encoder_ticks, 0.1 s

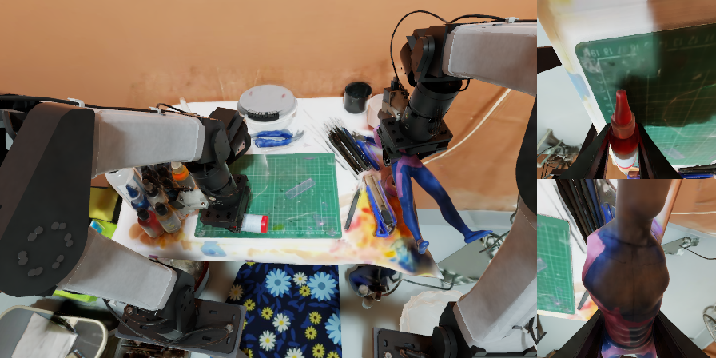R joints 9 104 76 -58 -1 -10, 338 -151 83, 7 3 -100, 33 -95 0, 55. L joints -10 82 37 -45 7 -100, 195 155 22, -1 -12 -99, 100 -1 -1, 34. Camera -79 -3 569, 57 17 -81, 17 -98 -9
2155,3226,2908,1387,2038,1939,55,1933,2978,2474,1534,2127,912,34

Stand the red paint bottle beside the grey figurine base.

2155,3226,2908,1387,2038,1939,30,1903,2945,2528,1443,2127,882,25
